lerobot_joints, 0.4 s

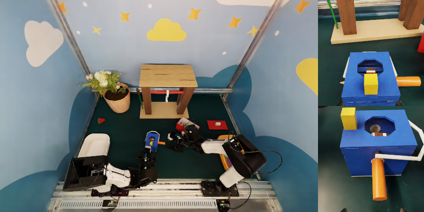R joints 32 95 31 22 -42 -29, 245 -30 69, 13 85 -51, 99 -16 -2, 52. L joints -81 83 11 37 -69 -32, 191 96 107, 97 -17 -20, -18 -98 -1, 48. Camera -105 57 884, 64 -2 -77, 0 -100 2
{"right_j1.pos": 31.7, "right_j2.pos": 94.5, "right_j3.pos": 31.3, "right_j4.pos": 21.6, "right_j5.pos": -42.2, "right_j6.pos": -29.4, "right_grip.pos": 57, "left_j1.pos": -80.8, "left_j2.pos": 82.5, "left_j3.pos": 11.5, "left_j4.pos": 37.4, "left_j5.pos": -68.6, "left_j6.pos": -31.8, "left_grip.pos": 53}

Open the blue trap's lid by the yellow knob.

{"right_j1.pos": 31.7, "right_j2.pos": 93.8, "right_j3.pos": 31.5, "right_j4.pos": 22.1, "right_j5.pos": -42.0, "right_j6.pos": -29.7, "right_grip.pos": 56, "left_j1.pos": -80.8, "left_j2.pos": 82.5, "left_j3.pos": 11.3, "left_j4.pos": 37.4, "left_j5.pos": -68.6, "left_j6.pos": -31.8, "left_grip.pos": 53}
